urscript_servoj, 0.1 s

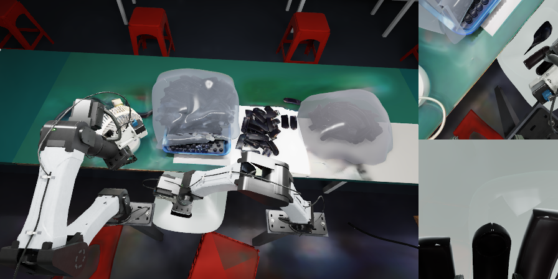R joints 82 124 76 -31 0 0, 57 108 -35, 3 18 -98, 99 -14 0, 36. L joints 1 49 62 -87 18 47, 137 260 212, 26 -31 -91, -75 -66 0, 41. Camera -154 9 842, 50 1 -87, 5 -100 2
servoj([1.4378, 2.1594, 1.3273, -0.5483, 0.0018, 0.0035]) # right
rq_move(155) # right
servoj([0.0146, 0.8511, 1.0742, -1.5167, 0.3138, 0.8258]) # left
rq_move(142) # left

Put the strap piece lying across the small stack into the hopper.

servoj([1.4403, 2.1260, 1.3484, -0.5968, 0.0123, 0.0144]) # right
rq_move(158) # right
rq_move(141) # left
